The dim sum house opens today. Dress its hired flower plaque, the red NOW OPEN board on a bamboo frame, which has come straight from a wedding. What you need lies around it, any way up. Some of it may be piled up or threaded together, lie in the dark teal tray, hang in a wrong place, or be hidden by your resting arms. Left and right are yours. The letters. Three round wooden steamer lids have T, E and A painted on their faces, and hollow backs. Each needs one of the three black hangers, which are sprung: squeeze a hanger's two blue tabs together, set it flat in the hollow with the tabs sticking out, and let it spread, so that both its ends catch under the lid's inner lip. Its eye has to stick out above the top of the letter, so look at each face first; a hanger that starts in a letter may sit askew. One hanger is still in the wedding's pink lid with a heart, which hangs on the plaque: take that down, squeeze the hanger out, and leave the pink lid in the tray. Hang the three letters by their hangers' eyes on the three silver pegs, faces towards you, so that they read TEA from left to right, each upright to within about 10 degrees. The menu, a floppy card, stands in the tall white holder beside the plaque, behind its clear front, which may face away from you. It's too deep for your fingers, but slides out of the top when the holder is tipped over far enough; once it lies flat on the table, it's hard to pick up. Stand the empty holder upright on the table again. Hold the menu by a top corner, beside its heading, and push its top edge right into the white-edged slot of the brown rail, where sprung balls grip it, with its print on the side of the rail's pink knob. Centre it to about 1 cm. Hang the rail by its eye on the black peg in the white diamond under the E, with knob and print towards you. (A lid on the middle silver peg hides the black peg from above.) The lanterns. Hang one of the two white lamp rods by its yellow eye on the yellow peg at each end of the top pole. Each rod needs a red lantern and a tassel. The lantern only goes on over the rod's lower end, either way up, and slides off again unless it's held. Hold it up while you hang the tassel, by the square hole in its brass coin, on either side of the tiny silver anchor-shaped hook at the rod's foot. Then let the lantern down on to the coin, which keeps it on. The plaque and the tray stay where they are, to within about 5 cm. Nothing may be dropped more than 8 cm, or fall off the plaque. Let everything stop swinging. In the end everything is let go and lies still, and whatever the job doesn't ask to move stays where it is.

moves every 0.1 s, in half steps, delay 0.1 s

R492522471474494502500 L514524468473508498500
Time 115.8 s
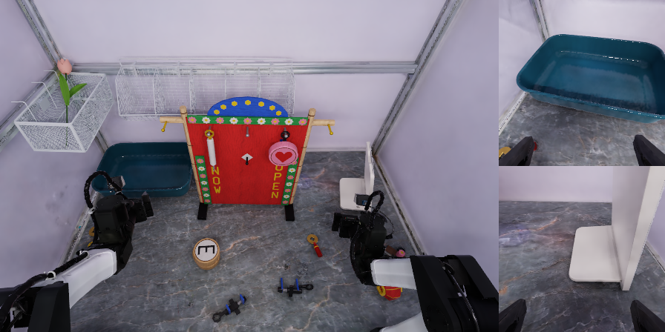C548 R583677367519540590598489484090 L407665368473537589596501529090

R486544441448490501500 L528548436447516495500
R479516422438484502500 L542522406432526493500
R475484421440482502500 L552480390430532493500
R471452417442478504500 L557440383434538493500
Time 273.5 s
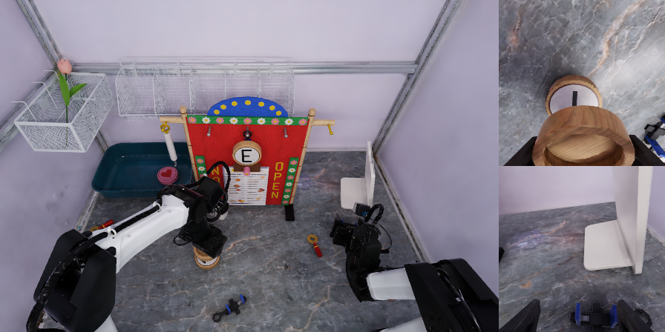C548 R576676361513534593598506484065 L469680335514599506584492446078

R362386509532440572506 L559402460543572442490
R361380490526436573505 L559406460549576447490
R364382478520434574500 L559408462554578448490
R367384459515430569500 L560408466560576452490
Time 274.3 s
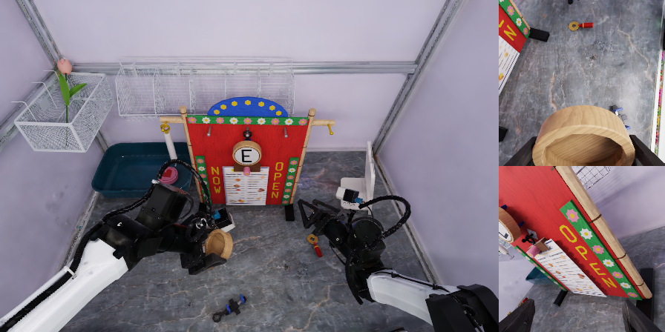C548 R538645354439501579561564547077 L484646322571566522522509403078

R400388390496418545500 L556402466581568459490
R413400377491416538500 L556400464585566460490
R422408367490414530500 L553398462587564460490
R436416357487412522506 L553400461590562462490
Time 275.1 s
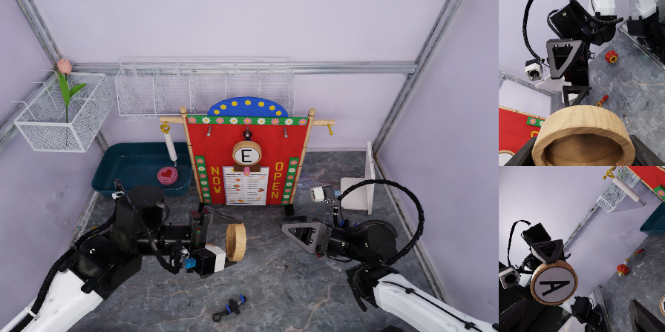C548 R516620320402483511493580560087 L496618312596525510487575436078

R460468431478462499500 L522472481541524486490
R456476461484480498500 L516486488525516493490
R459478483492494499500 L513494492515510494490
R477486497496502501500 L511498494509508495490
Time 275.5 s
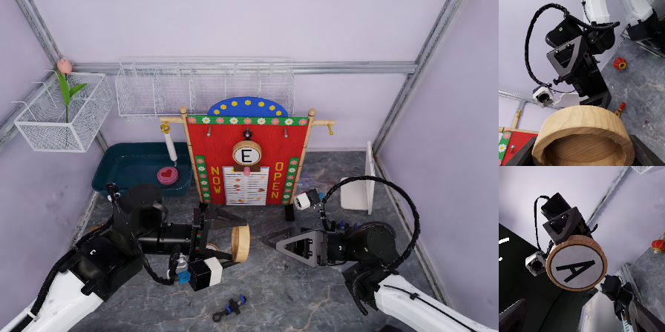C548 R509616310402483493482584552087 L497614310598520506486584449078

R491490505500504502500 L512498496507506495490
R499496510502506502500 L510500497505506495490
R501496510502506502500 L508502497504504497490
R501494508502506502500 L506504499
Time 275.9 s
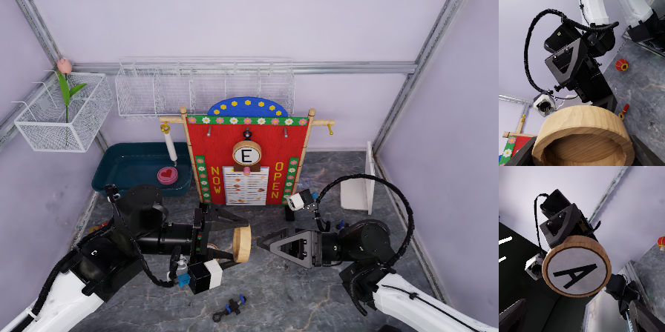C548 R508615310402483492482584551087 L498614309598518505486586451078

R501492508504506501500 L504504501
R501492508504506501500 L502504502
R503494508502506502500 L501506504
R503496506 L501506504
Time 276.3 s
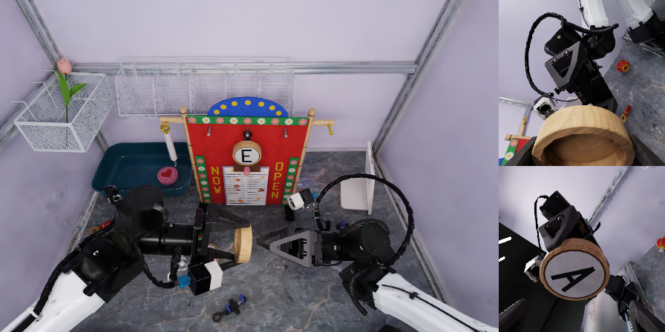C548 R507615310402483493482584552087 L499613309598518504486587453078

R503498504 L500504502
hold
hold
hold
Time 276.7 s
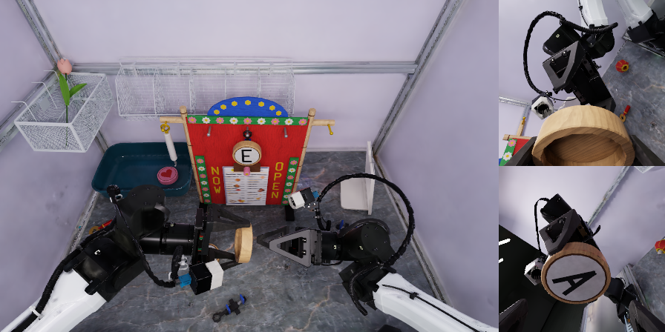C548 R508615311402483495482583552087 L499614309598518504486587452078

hold
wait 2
R496498499490498501500
R490496501480496501500
R486494502468494502500
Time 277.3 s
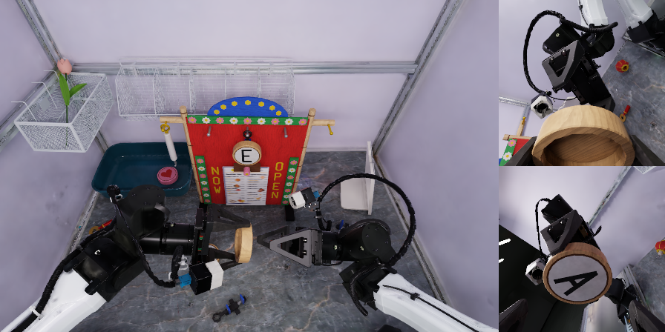C548 R508614311402482495482584551087 L499614309598518504486587452078

R480494501458490502500
R476494501452488500500
R474494503450488501500
R472492502456490502500
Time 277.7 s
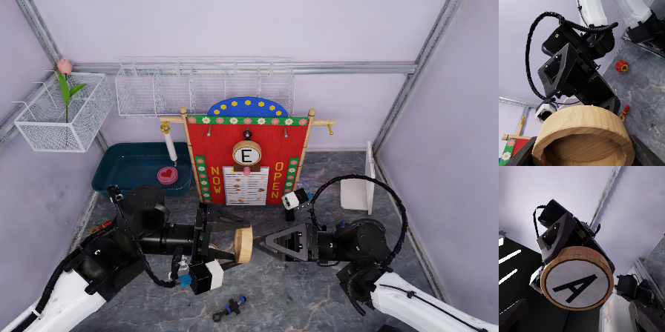C548 R505614311402481495481592535087 L499614309598518504486586452078

R470494502464492501500
R470492502476496501500
R472490502486498502500
R474494503490500501500
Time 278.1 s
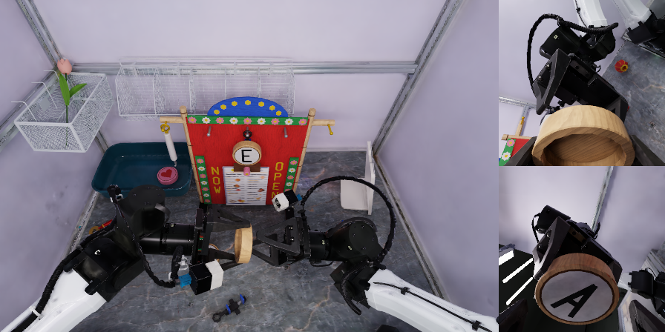C548 R501614311402480494479596520087 L499614309598518504486586452078

R480500505492500499500
R482502504494498499500
R480500501
R477498497
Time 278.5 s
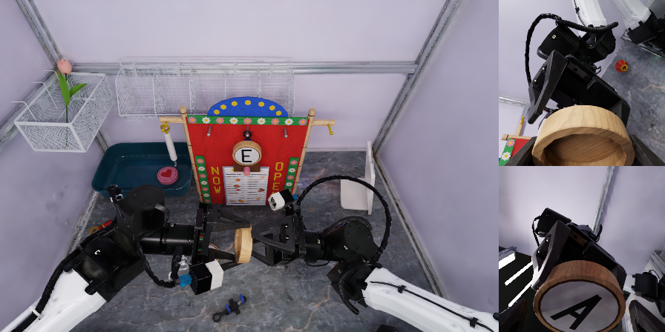C548 R499613311402480495479596519087 L499614309598518504486586452078

R481498496498496498500
R490500497
R492502499
R492506499
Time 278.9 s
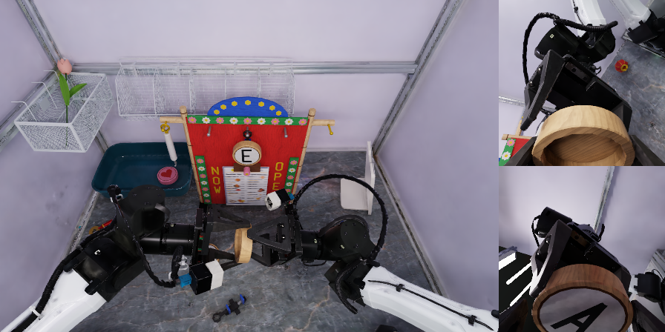C548 R497612311402480494479596518087 L499614309598518504486586452078

R494504499500498500476
R494502499500498500476
R494500497502496502486
R494500499502498502487
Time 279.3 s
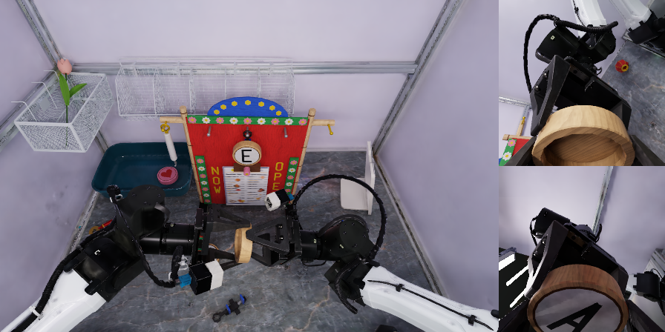C548 R497613311402480494479596517077 L499614309598518504486587452078

R496500497500498500487
R496500497
R497500496
R497500496
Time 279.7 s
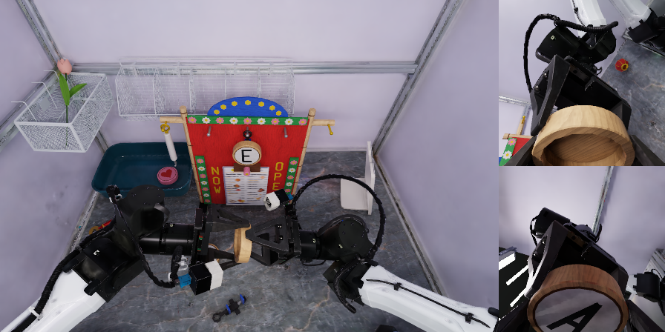C548 R497613311402480494479596517077 L498614309598518504486587452078

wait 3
L502500500498502498514
L502500500498502498513
L502500500498502498511
R505502507
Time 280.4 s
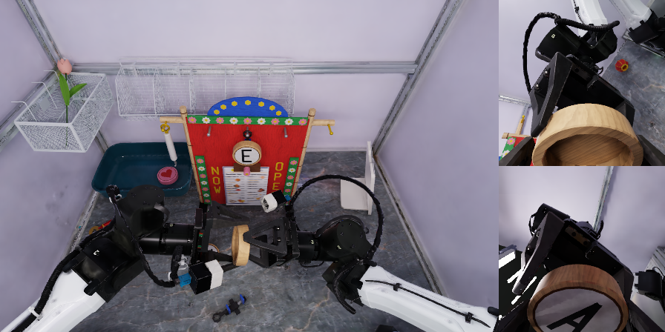C548 R496613309402480492479596517077 L499614310598518504486586451089

R505502509
R505500507
R505500505 L476512485491504505500
R503500506 L452522474479508509500
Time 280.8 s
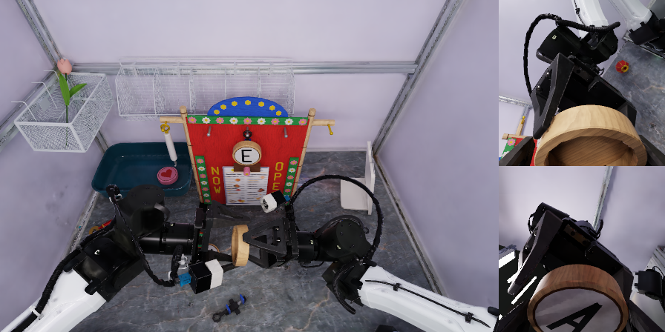C548 R496613310402480492479596517077 L499614309598518503486586451089

R503500504 L426546476471498522500
L409560480468486535500
R511510519501508494490 L429600481468480559494
R519518538500516488490 L453638480464478579494
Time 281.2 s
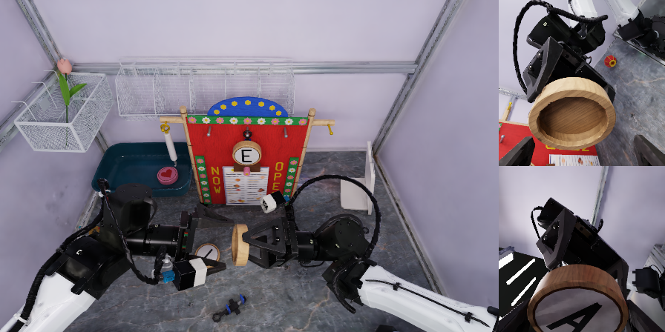C548 R496614310402482492481597516077 L489619310596527506481578441089

R544522573509532479490 L473654479470484593492
R561520593518544471490 L476656485477488598495
R577506609532552467490 L473644492487494601493
R582502612540554464490 L471630496496498602495
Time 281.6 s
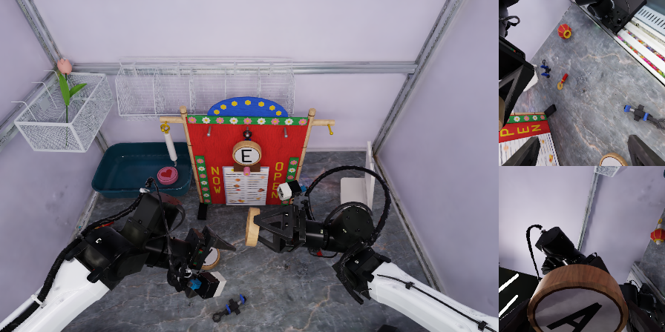C548 R504615323401490510493597524077 L489640306577564501456554428079

R574500601540546464490 L473620496505506600494
R564502586538540467490 L471614498511510597500
R542500557531526474490 L478608499517514593494
R528498541525518478490 L484600500520516586500
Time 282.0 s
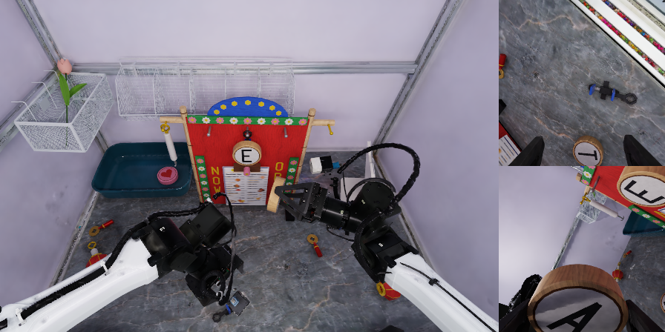C548 R517610339407499537517588545077 L490663303534594496428523434070

R513502520516508486490 L494588501517516566500
R503502510509504491490 L498580500515514550500
R498506502 L490560501508508529500
R498504500 L490546501504504516500
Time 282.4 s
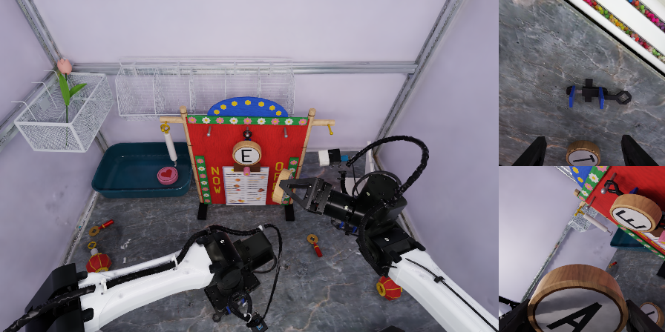C548 R519610342409501541524583550077 L493678301508600499418506443068

L480526501501500510500
L473518494498500512500
L473510496498500512500
L473508496498500512500
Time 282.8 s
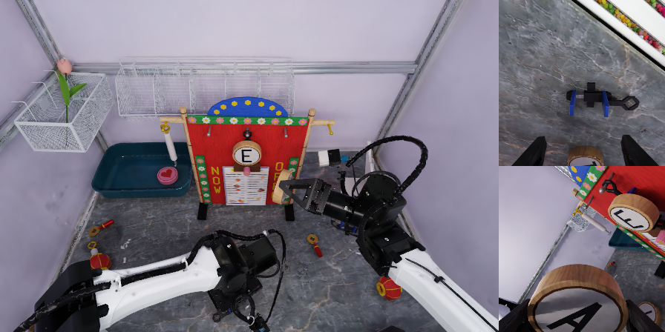C548 R519610342409502541524583550077 L494680301508600500418507443068

L473508496498500512500
L475508495498500512500
L475508493498500512500
L475508493498500512500
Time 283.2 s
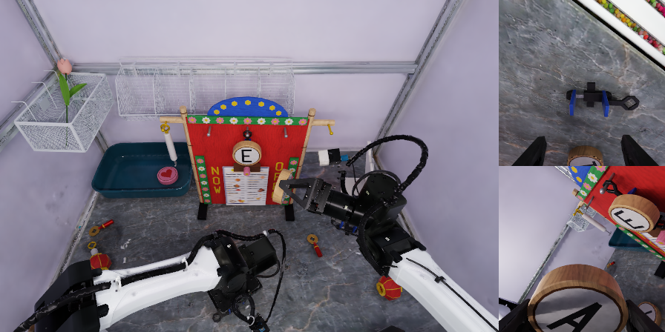C548 R519610342409502541524583550077 L493680301507600500418506443068

L479508495497500510500
L485504496499500508500
L492502497
hold
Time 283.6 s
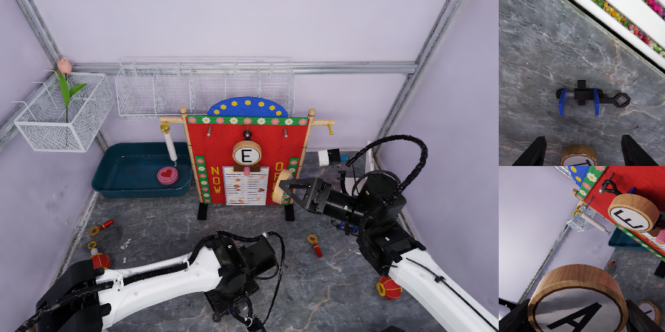C548 R519610342409502541524583550077 L491681301502600499418502443068

hold
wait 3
L513514506504500497500
L522530513507502495500
L524544515507502495500
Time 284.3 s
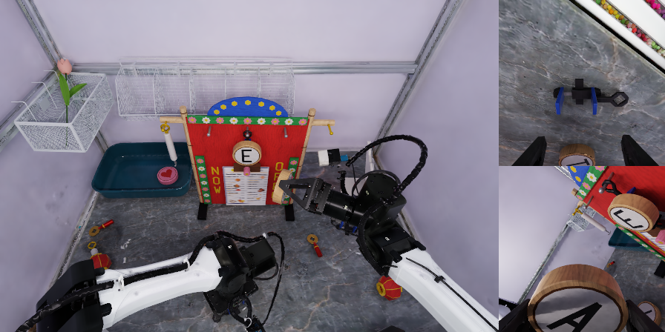C548 R519610342409502541524583550077 L490682301502600500418501443068

L522550513505502495500
L519546509503502494500
L517542508503502494500
L513536506
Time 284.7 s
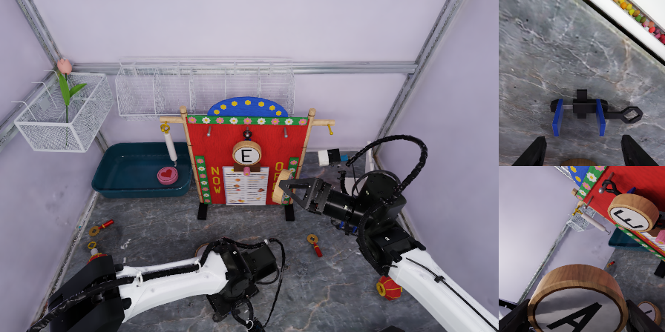C548 R519610342409502541524583550077 L491691301501600500418501443068

L511534505501502496500
L508522503
L508510503502502498500
L508502503
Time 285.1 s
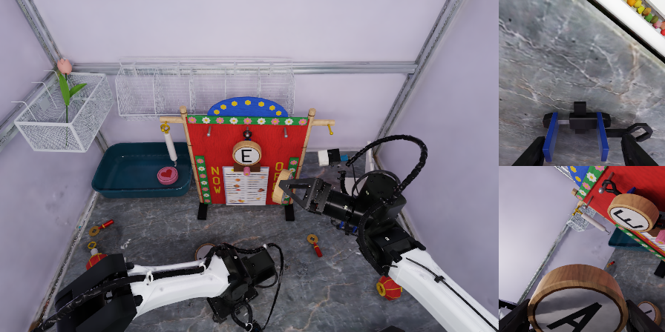C548 R519610342409502541525583550077 L490695301500600500418500443068

L508500503
L508500503
L508500503
L508500503
L506500503
L506500501
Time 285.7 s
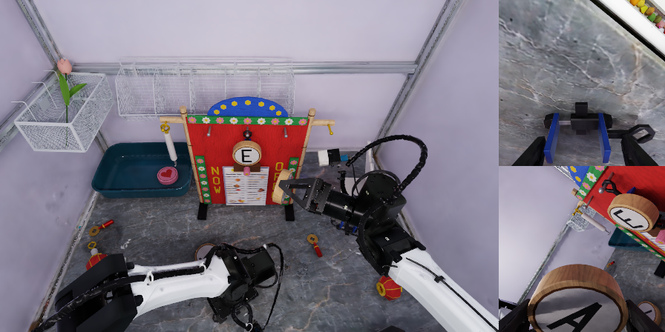C548 R519610342409502541525583550077 L491695302501600501418501443068

hold
L502500500500502500460
L500500502500500500460
L500500502498500500475
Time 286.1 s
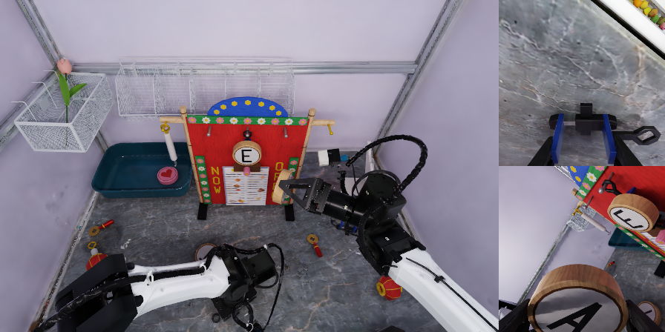C548 R519610342409502541525583550077 L491695302501600501418502443038

L500500502498500500487
L500500500500500500487
L502500500500500500487
L491478495497500504490
L483458490495500509490
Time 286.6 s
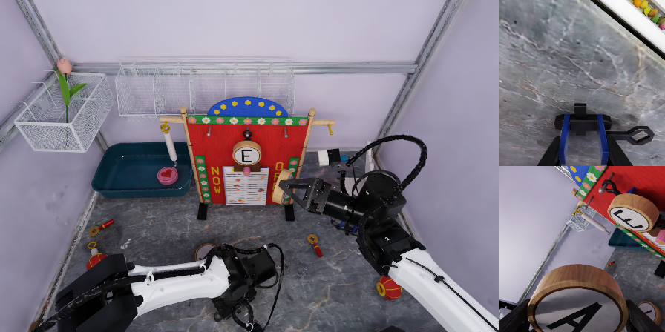C548 R519610342409502541525583550077 L491695301501600501418501443038

L489444493497500506490
L498438498500500500490
L502452502
L504464501503500494490
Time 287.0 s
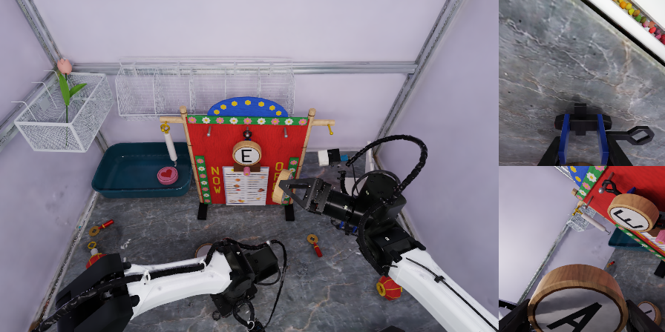C548 R519610342409502541525583550077 L491690301498600499418498443038

L502470502503500494490
L502474502503500494490
L502474502503500494490
L504474501503500494490
L504474501503500494490
L504472501503500494490
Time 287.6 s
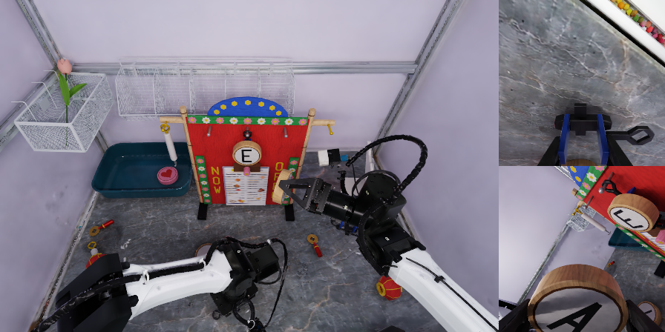C548 R519610342409502541525583550077 L491689301498600499418498443038

L504476501503500494490
L502482502503500494490
L500494500
hold
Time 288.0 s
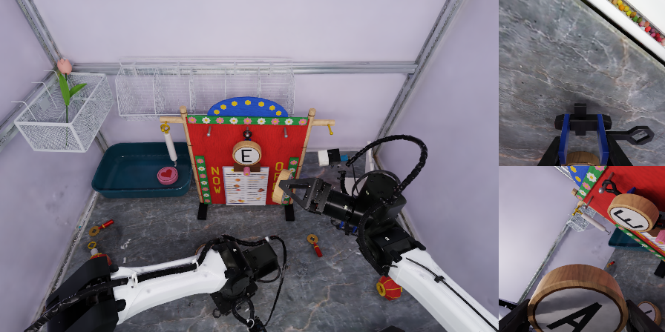C548 R519610342409502541525583550077 L492685302502600501418502443038

L500506498
L498506498
L498506498
L498506498
L500506498
L498506498
L500504498
hold
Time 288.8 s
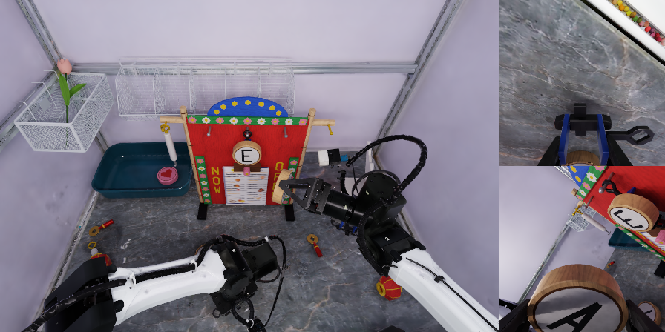C548 R519610342409502541525583550077 L491686302501600501418502443038

hold
hold
R503486492521502503490 L478492483497500504490
R504474483541506507490 L453482466493500509490
R508478455570512509490 L424458442489494506490
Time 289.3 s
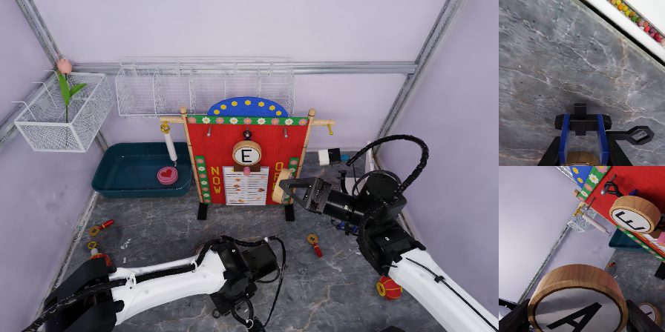C548 R519608341409498541524580555077 L489686300500600500417500444038

R511488430588516508490 L407432422486486502490
R512498410598518509490 L431422441479460491490
R513498405603522512490 L463422463470436484490
R511510416590522510490 L495438491464418485490
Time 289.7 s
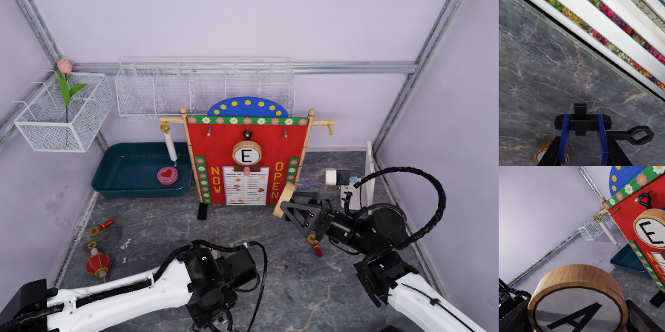C548 R519611327411479540525552582077 L479675292506600494425501434038

R510520426576520510490 L514440512462410485490
R509522450553518505490 L525436519461408483490
R506528467536514501490 L527436519457408484490
R502528486518510498490 L524440517452408486490
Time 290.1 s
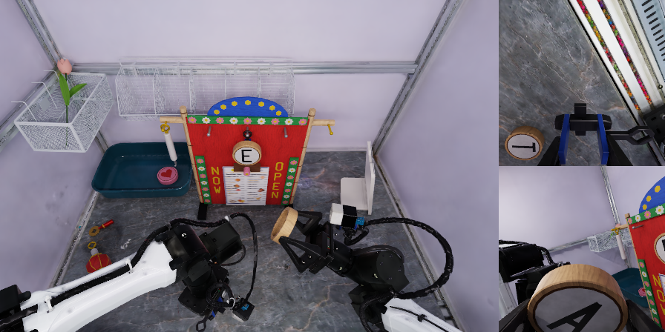C548 R519616316413465536528525593077 L480666297520597485460494408038

R498532498503506496490 L526440517448410489490
R500528502497504494490 L529438518446410489490
R500528502493504495490 L529436520444412489490
R500528502494502497490 L529434522440412488490
